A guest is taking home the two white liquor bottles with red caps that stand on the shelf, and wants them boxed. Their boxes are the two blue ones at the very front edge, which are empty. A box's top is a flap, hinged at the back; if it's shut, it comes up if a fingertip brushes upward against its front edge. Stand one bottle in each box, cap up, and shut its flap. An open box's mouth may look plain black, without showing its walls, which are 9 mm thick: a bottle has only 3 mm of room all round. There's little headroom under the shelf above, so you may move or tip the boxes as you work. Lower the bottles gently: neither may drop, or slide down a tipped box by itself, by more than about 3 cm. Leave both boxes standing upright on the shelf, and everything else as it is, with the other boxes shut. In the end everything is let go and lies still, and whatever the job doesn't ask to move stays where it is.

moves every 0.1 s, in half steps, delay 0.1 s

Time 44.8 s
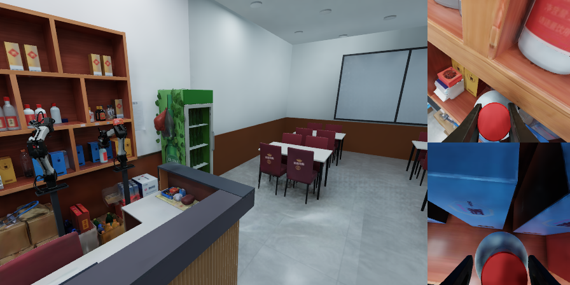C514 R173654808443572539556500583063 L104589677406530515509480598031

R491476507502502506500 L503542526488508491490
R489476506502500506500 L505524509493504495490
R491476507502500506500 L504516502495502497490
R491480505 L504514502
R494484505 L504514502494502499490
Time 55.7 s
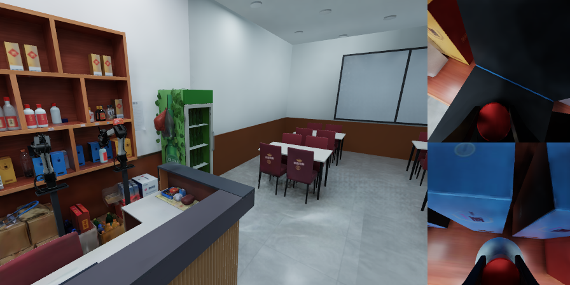C514 R172651809441570540556500583033 L089642690427566518524499597031

R494490502502498503468 L512522493493502491490
R492486503504500505468 L512522493493502491490
R489480506505498506490 L512522493493502491490
R488476507507498509490 L512522493493502491490
R488474507507500509490 L512522493493502491490
R486472508507500509490 L512520493493502491490
R483472508509498511490 L512520493493502491490
R483472508509498511490 L512520493493502491490
R485472510509500511490 L512520493494502492490
R485472510509500511490 L512520493494502492490
R486472508507498509490 L512520493494502492490
R485472507509498511490 L512520493494502492490
R485470510509500511490 L512520493494502492490
R485472510507500509490 L512520493494502492490
R485472510509498511490 L511520494494502492490
R483470508509498511490 L511518494494502492490
R485472507507498509490 L509518493494502492490
R485472507507498509490 L509518493494502492490
R486472508507500509490 L509516493494502492490
R486472508509500511490 L509516493494500492490
R486472508509498511490 L509516493495500494490
R483472508509498511490 L509516493494500492490
R486472508507500509490 L509516493494502492490
R485472507509500511490 L509516493494502492490
R485470510509498511490 L509516493495502494490
R485472510507498509490 L509516493495500494490
R485472507509498511490 L509516493495500494490
R486472508507500509490 L509516493494500492490
R485472507507498509490 L509516493494502492490
R486472508509500511490 L509516493494502492490
R485472510509500511490 L509516493492500493490
R486472508509500511490 L509516493495500494490
R485472507509498511490 L509516493495500494490
R483472508507498509490 L509516493494502492490
R485472510507498509490 L509516493494502492490
R486472508509500511490 L509516493495502494490
R490458503511498514490 L509516493495500494516
R494448499511498517490 L509516493494500492516
R501436494513498520490 L509516493494500492515
R505424491516498523490 L513520497494504492500
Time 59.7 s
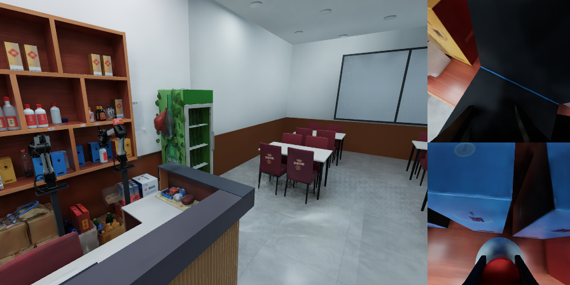C514 R172651809441570540556501583032 L089642689426565517522499597045

R506416482518496526490 L519512495494506492500
R504408479519496528490 L525506490495508494500
R489406473519492531490 L538490480495514497500
R474404467520488532490 L552476472496520498500
R461404460522484534490 L555464467498526501500
